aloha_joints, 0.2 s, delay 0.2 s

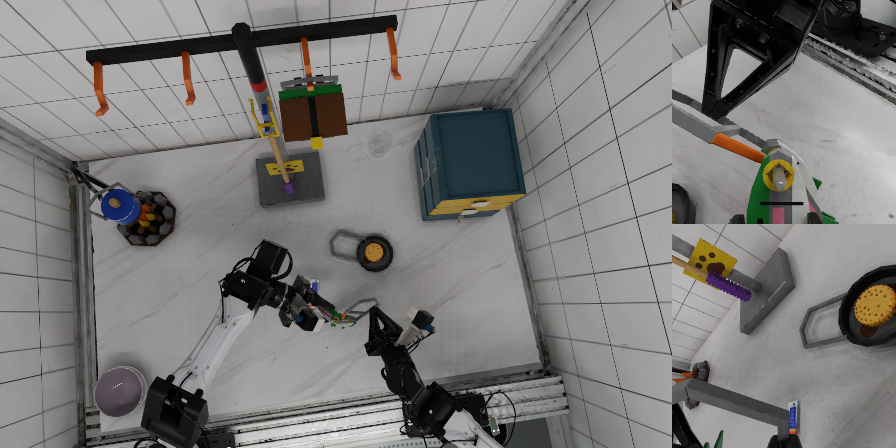R joints 42 51 13 15 25 65, 266 -163 141, 90 24 -35, -13 -63 -77, 4. L joints -32 123 95 -54 64 96, 281 -54 147, -43 -79 -43, -79 56 -24, 27. Camera 283 -74 1164, 19 -3 -98, -14 -99 0
[-0.560, 2.140, 1.658, -0.938, 1.121, 1.668, 0.29, 0.735, 0.882, 0.221, 0.264, 0.444, 1.141, 0.04]

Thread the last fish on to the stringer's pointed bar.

[-0.585, 2.122, 1.561, -0.735, 1.110, 1.566, 0.18, 0.738, 0.883, 0.221, 0.260, 0.444, 1.143, 0.00]
